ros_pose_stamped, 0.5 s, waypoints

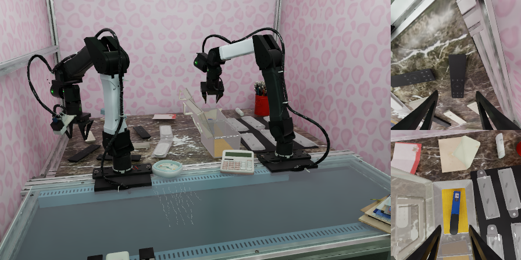R 388 -115 153, 43 -7 -90, -13 -99 1, 48. L 195 465 91, -1 -1 -100, 50 87 -1, 66. Camera -1050 275 520, 92 -20 -32, -21 -98 0
right_pose: {position: {x: 0.3883, y: -0.1152, z: 0.1533}, orientation: {x: 0.972, y: -0.063, z: 0.225, w: 0.020}}
right_gripper: {position: 0.0483}
left_pose: {position: {x: 0.1955, y: 0.4649, z: 0.0905}, orientation: {x: -0.256, y: -0.967, z: 0.006, w: 0.002}}
left_gripper: {position: 0.0658}

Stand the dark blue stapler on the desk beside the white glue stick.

right_pose: {position: {x: 0.4076, y: -0.1068, z: 0.0962}, orientation: {x: 0.971, y: -0.045, z: 0.237, w: 0.003}}
right_gripper: {position: 0.0444}
left_gripper: {position: 0.0655}
